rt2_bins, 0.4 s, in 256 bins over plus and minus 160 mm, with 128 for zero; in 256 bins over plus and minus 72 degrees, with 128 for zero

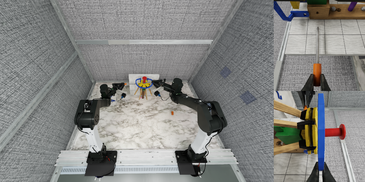R 480 -66 267, 51 86 0, 0 0 100, 7. L 514 186 202, 70 -72 0, 0 0 -100, 13. Camera -57 67 796, 64 0 -77, 0 -100 0

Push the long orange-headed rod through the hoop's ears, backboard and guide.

0 128 128 125 128 128 128 255 128 128 128 128 128 128 255
